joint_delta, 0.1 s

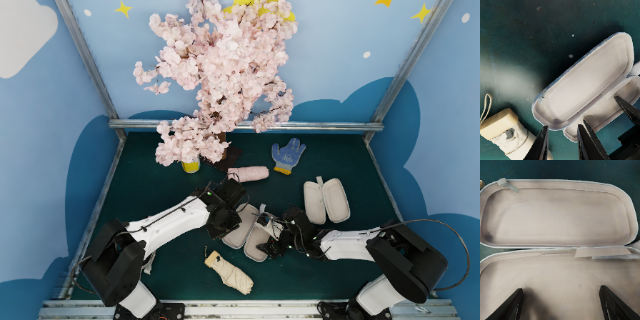R joints 44 90 27 17 -16 -16, 238 -46 18, 32 63 -70, 88 -47 -1, 79. L joints -42 91 63 -47 2 -71, 237 78 89, 16 -20 -97, 47 -85 25, 28. Camera -122 67 891, 63 -3 -78, -1 -100 3

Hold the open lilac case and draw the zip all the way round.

R502512492460511501501 L493544538447450360501
